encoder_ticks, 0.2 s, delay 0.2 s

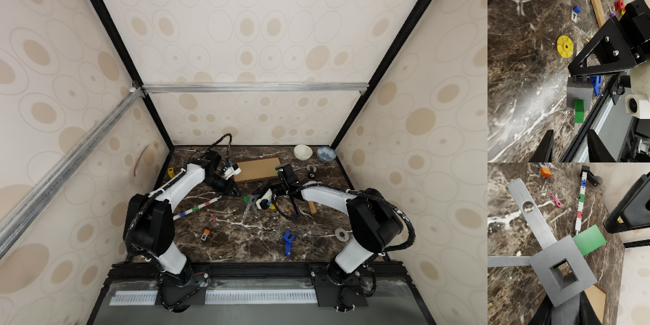R joints 30 100 58 -8 -43 -98, 303 5 118, 6 83 -55, 57 43 70, 21. L joints -18 98 76 -60 45 9, 283 92 164, -12 -70 -70, -45 -59 67, 34. Camera -55 64 799, 63 -1 -77, -1 -100 0
2392,3191,2713,1957,1555,934,21,1845,3164,2910,1368,2557,2148,34

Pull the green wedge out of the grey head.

2388,3209,2710,1965,1537,933,0,1834,3178,2915,1363,2574,2142,33
